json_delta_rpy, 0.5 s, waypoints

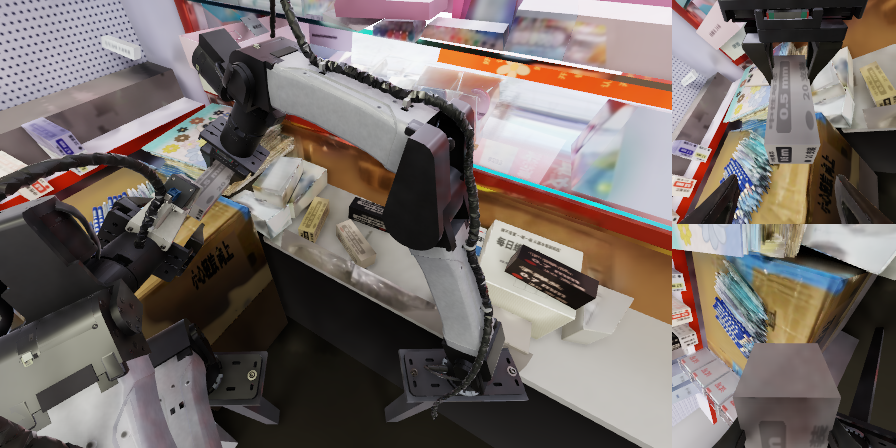R 303 210 297, 14 57 -81, -23 -77 -59, 41. L 177 243 311, 94 -1 -35, -23 -77 -60, 68. Camera -104 5 624, 65 -2 -76, -2 -100 1

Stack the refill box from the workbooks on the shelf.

{"right": {"position": {"x": 0.0, "y": -1.0, "z": 2.1}, "rotation": {"roll": 0.2, "pitch": -0.1, "yaw": 0.0}, "grip": 0.27}, "left": {"position": {"x": 9.9, "y": 7.0, "z": 1.4}, "rotation": {"roll": -0.3, "pitch": -0.6, "yaw": 3.9}, "grip": 0.74}}
